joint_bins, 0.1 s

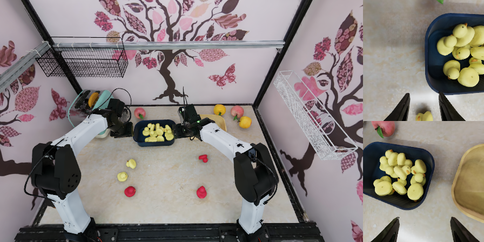R joints 29 108 85 -29 -4 14, 434 -55 132, 50 35 -79, 33 -92 -20, 71. L joints -11 111 92 -51 3 -12, 437 217 108, 32 -10 -94, 2 -99 11, 42. Camera -64 -53 796, 65 -1 -76, -2 -100 0

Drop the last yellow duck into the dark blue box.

128 128 128 128 128 128 194 128 128 129 128 128 128 114
